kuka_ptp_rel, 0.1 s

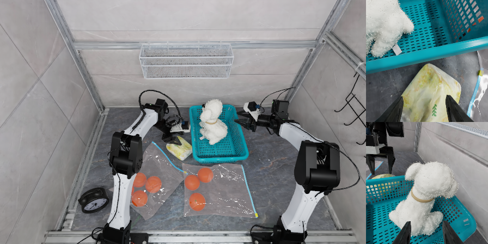R joints -4 111 80 -7 -62 -48, 491 -199 197, 44 85 -29, 90 -40 20, 42. L joints -14 134 116 -65 40 83, 438 80 96, -7 -64 -77, -98 17 -5, 58. Camera -116 66 889, 64 0 -77, 0 -100 0

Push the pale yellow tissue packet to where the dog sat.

R: GRIP(42.7)
L: PTP_REL {A1 -0.75, A2 1.32, A3 0.46, A4 0.31, A5 0.09, A6 -0.42}
L: GRIP(57.9)
